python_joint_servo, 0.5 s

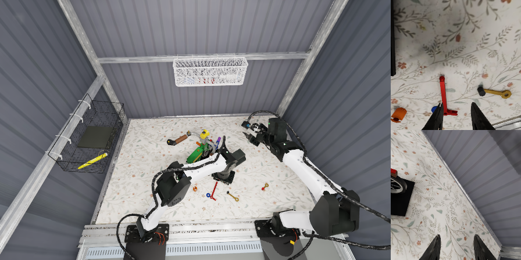R joints 8 78 61 -13 -17 -49, 409 -202 247, 79 40 -47, 61 -56 56, 40. L joints -60 124 103 -67 0 -33, 216 -67 69, 3 -5 -100, -44 -90 3, 34. Camera -118 74 898, 64 -1 -77, -3 -100 -1
right.servo_j([0.137, 1.360, 1.067, -0.229, -0.290, -0.852])
right.gripper.move(0.040)
left.servo_j([-1.042, 2.156, 1.805, -1.165, 0.003, -0.582])
left.gripper.move(0.034)

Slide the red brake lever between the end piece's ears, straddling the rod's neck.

right.gripper.move(0.039)
left.servo_j([-1.020, 2.112, 1.709, -1.150, -0.007, -0.568])
